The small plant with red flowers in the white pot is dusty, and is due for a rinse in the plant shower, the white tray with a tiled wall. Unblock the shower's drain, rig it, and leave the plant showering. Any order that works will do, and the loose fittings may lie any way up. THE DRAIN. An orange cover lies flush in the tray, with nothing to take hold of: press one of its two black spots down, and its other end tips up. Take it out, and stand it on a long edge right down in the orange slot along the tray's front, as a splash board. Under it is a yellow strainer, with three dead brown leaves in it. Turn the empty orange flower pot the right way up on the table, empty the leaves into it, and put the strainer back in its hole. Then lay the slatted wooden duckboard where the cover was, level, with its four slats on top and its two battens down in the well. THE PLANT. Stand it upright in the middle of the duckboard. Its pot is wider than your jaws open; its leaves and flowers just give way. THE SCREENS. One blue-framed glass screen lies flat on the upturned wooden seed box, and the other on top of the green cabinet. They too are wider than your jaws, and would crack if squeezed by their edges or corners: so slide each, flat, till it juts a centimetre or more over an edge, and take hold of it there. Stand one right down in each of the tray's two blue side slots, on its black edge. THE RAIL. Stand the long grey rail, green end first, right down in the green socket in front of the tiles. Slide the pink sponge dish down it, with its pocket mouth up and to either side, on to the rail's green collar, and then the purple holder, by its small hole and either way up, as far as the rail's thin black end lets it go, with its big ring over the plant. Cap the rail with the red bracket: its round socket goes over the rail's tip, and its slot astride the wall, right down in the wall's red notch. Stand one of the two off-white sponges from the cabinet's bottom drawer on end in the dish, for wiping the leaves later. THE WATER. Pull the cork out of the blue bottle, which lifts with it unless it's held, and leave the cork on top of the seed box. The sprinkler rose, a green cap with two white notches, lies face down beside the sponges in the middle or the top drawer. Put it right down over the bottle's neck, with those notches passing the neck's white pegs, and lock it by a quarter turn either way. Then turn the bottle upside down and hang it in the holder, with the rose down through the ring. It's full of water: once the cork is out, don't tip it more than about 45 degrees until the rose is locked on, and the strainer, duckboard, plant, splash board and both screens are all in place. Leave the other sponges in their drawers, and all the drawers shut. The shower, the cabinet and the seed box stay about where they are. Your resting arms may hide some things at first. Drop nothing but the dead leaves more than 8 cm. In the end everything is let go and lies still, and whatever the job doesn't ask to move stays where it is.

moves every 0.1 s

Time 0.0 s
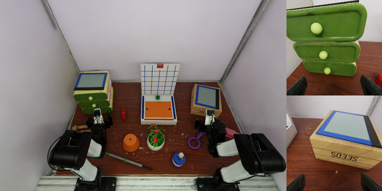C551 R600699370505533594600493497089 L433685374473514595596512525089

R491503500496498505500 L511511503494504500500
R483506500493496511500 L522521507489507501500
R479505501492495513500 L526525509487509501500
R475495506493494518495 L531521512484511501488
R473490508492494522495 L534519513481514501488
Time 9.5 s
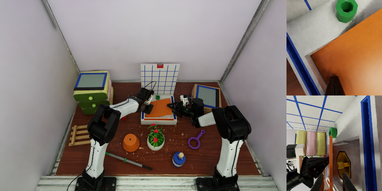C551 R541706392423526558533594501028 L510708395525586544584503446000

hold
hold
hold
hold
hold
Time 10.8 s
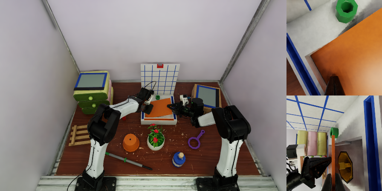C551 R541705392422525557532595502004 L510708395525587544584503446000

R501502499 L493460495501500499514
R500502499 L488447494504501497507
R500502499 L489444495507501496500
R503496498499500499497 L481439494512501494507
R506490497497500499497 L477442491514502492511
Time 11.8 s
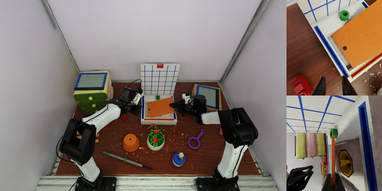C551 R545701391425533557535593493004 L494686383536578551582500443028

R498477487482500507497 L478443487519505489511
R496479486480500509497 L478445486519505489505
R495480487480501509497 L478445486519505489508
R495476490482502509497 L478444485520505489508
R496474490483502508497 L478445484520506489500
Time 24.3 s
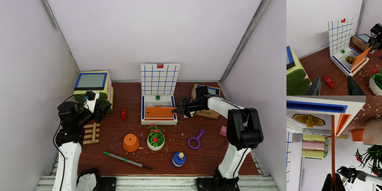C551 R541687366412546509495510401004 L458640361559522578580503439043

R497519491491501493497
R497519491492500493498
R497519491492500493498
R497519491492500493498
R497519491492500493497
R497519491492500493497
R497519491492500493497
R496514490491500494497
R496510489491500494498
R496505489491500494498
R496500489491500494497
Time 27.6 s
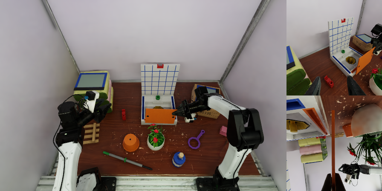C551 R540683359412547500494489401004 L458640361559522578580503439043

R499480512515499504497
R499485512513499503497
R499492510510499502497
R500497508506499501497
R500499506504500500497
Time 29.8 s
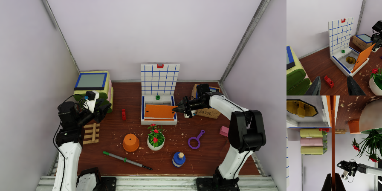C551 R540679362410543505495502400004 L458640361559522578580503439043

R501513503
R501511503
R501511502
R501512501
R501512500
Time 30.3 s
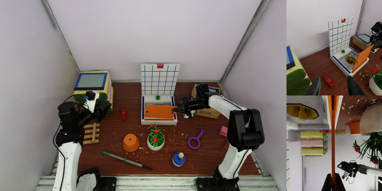C551 R540681363410543505495501400004 L458640361559522578580503439043

R501511499
R502511498
R502511498
R502511498
R501511497
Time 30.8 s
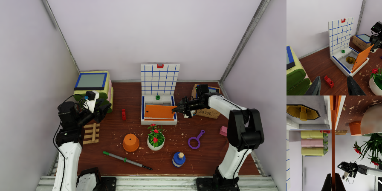C551 R540682364410543505495502400004 L458640361559522578580503439043

R501509498
R501506499
R501502500
hold
hold
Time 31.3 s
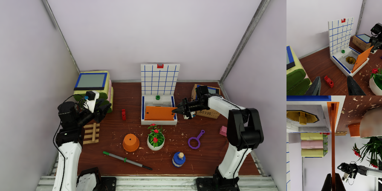C551 R540684363410543505495501400004 L458640361559522578580503439043

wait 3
R500501500
R500503500
R500505500501500500497
R500507500
R501507501
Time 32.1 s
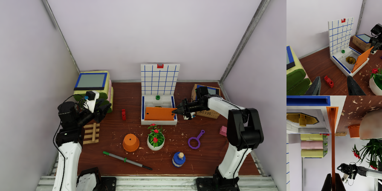C551 R540685363410544505495502400004 L458640361559522578580503439043

R501507501
R503507501
R504508501500500499497
R506507501501500498497
R508506500500500497497
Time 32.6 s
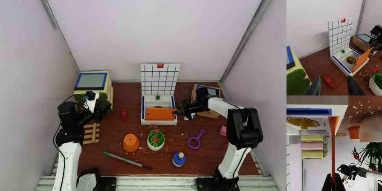C551 R541687363410544505496503400004 L458640361559522578580503439043

R508505500500500497497
R505506500499500495497
R504508500498501493497
R501510501498501492497
R499512501499501491497
R499512501498501491497
R498512502498502491497
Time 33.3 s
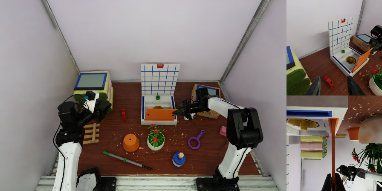C551 R541688363411545505496504400004 L458640361559522578580503439043

R496513501498501492497
R496512501499501492497
R498510502499501494497
R499508501499501496497
R499507501499501496497
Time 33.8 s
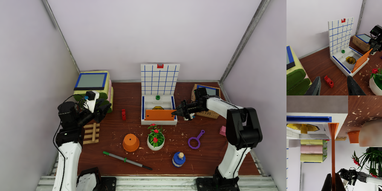C551 R540690363413549505496504400004 L458640361559522578580503439043

R499507501499501496497
R500507501499501496497
R500507501499501496497
R499507501499501497497
R499506500499501497497
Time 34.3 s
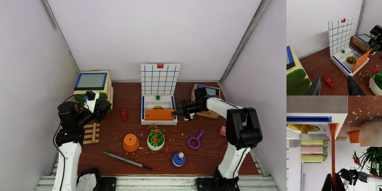C551 R540690363413549505496503400004 L458640361559522578580503439043

R500500500500500500497
hold
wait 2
R500501500500500499531 L504514495495499503500
R500501500500500499531 L509528490490497507500
R500500500500500500521 L511539486487496509500
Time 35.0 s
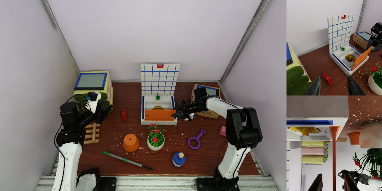C551 R541691363414551506495503400033 L460643360557527577580502440043

R512492496 L512543483484497512512
R525485494500498502500 L510547482481496514512
R528483493500497502500 L507542486482497513506
R529477498507496499500 L506541484482497514511
R525477497512495496500 L507539483483497515511
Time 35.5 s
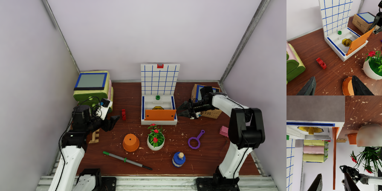C551 R549688363415552507496507400034 L466658353552550570580502440062

R519479494517493492500 L511541480482498515516
R515478493521491490500 L511542480482498515511
R512473493524490489500 L509543481481496515517
R512470495526491489500 L509544481481495515512
R509475497520493492500 L503534487485494511506
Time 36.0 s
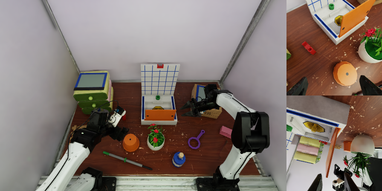C551 R555685361422561511509528405034 L475673345543572554576504435086

R509476497520493492500 L502533487485494511500
R510478496521492491500 L504534485484495512500
R511475496525492489500 L510538481482497513500
R511472495527491489500 L510537481482498514500
R512474494527491489500 L507535484483497514500
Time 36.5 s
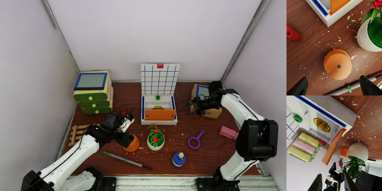C551 R559681361429567520523549416034 L480689338529588537575502434086

R512478495526490488500 L507534486484498514500
R512481495526490488500 L503523490489498510500
R512480496527490488500 L499512494494497506500
R513479496528490488500 L496501498499497502500
R513477498529490488500 L497499499
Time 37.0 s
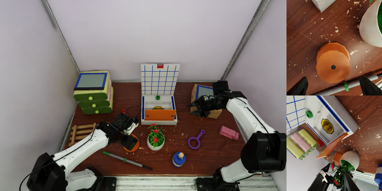C551 R563676360436570531541565436034 L481696336520594527575503434086

R513477499529490488500 L497499498
R513477499529491488500 L497499498
R513477500529491488500 L498499498
R513476500530491488500 L499499498
R513475501530490488500
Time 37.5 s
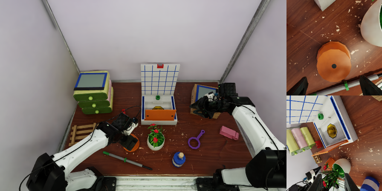C551 R568671360442568544558573463034 L481696335519594527576503435086

R512475501530490488500
R512474501531490488500
R511475501531490488500
R511474501531491488500
R510473502532491488500
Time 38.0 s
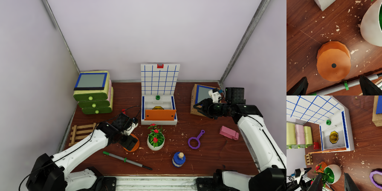C551 R573665360445561557571570492034 L481696335519594527576503435086

R510473502532491488500
R509472502532490488500
R509472502533490488500
R507471501533490488500
R505471499533489488500
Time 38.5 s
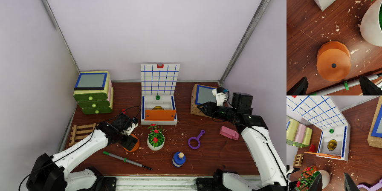C551 R577660361448550569580557519034 L481696335519594527576503435086

R504469499533489488500
R503469499533489488500
R503469498533489487500
R502469497533489487500
R502469497533489487500
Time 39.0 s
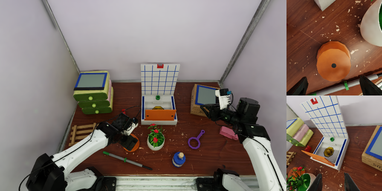C551 R580654361447536577584535541034 L481696335519594527576503435086

R500473498526491490500
R500474497525491491500
R500474496525491490500
R500476495523492491500
R500477494523493491500
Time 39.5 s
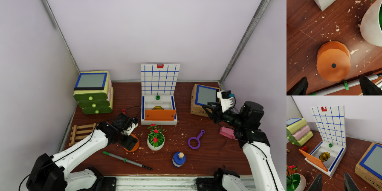C551 R581649361445525579583516553034 L481696335519594527576503435086

R501479493523493491500
R501482494518495493500
R500482495514496495500
R498482496511496497500
R498485496509497498500
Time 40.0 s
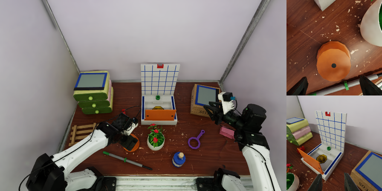C551 R581647361443520580582504557034 L481696335519594527576503435086

R498486496507498498500
R498487496507498498500
R499489497506498499500
R500492498504499499500
R500497500
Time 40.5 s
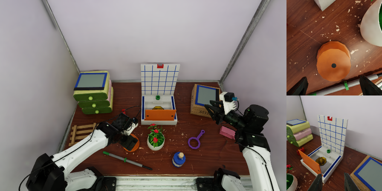C551 R581643360442516580581499559034 L481696335519594527576503435086

hold
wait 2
L503507505501498499500
L505513510502496498500
L506517511502496498500
L503523507500496500500
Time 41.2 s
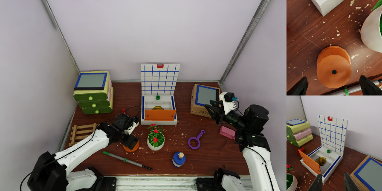C551 R581643360442515580581499559034 L483698338521593530577503436086

L501522504499496501500
L501519503499497501500
L500518502498497501500
L499515501498498501500
L498516499498498502500
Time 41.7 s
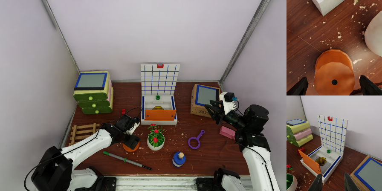C551 R581643360442515580581499559034 L484702339521593530578503438086

L497516498497498502500
L496518497497498503500
L496517497497498503500
L496514497497499502500
L496511497498499502500
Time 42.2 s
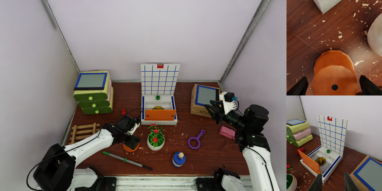C551 R581643360442516580581499558034 L484704340520593529578503438086

L496510497
L496510496498499502500
L495510496497499502500
L496509496498499502500
L497505498
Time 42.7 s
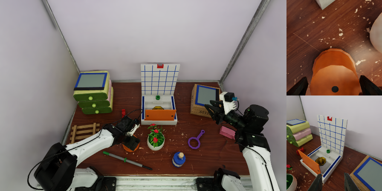C551 R581643360442516580581499558034 L483706339518594528578503438086

L498502499
hold
hold
L500500500500500500474
L500500500500500500474
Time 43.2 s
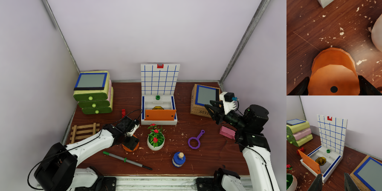C551 R581643360442516580581499558034 L483707339518594528579503439078

L500500500500500500483
L500500500500500500483
L500500500500500500483
R496500498493500505500 L496486495497500501490
R492501496487501510500 L492473490495500503490
R493501497487501509500 L492471490495500503490
R493501497486502510500 L497460497497498499490
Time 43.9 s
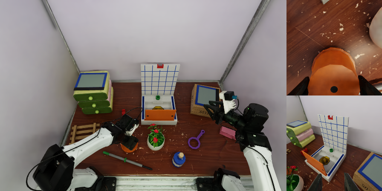C551 R580643359442519579581509558034 L481702337515596524579503439078

R495501498485502511500 L499455502498496496490
R495500498483502512500 L500449505498495495490
R496500499487502509500 L500460503499496495490
R495501498487502509500 L501460503498495493490
R495502497486502509500 L501459502497494491490
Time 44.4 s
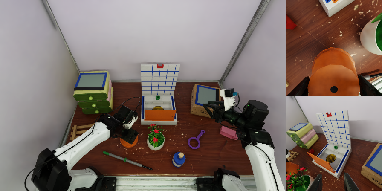C551 R578644359441524577581527553034 L481689340517596524582500443078

R495500497484502510500 L503450507497492488490
R496499498487502508500 L505458506498494490490
R495501497487502509500 L508461506497495488490
R495502497486502509500 L510463505496495487490
R495501497485502510500 L512457510496493485490
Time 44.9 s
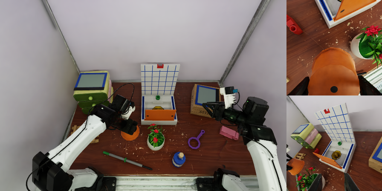C551 R577645358440530575578543545034 L483674345526593525587488451078

R495499498487502508500 L512461509498494486490
R494500496486503509500 L518462508497495484490
R494500496484503510500 L522463506495495482490
R494499496484503511500 L524463507495495481490
R495499497483503511500 L531463509498496480490
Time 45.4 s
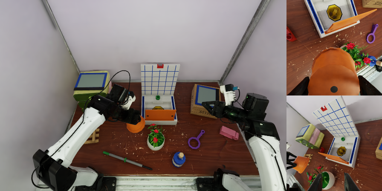C551 R576645357440535572575556536034 L488662349539589525587474458078

R493500496483503511500 L536466509499498479490
R493500496483503510500 L542466511501499478490
R492499495483503510500 L549467512503500476490
R492499495483504511500 L553466511505501475490
R492499495483504511500 L553465511506501474490
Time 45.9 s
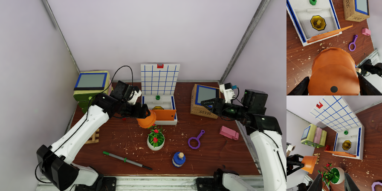C551 R573645355438541567567572519034 L503654352557578525580454463078

R491498494482504511500 L553468509507502473490
R491497495481504512500 L553471506507502472490
R492497495484503510500 L545476504507502476490
R490497494482503512500 L545470501508502473490
R488496493480503514500 L545463500510502469490
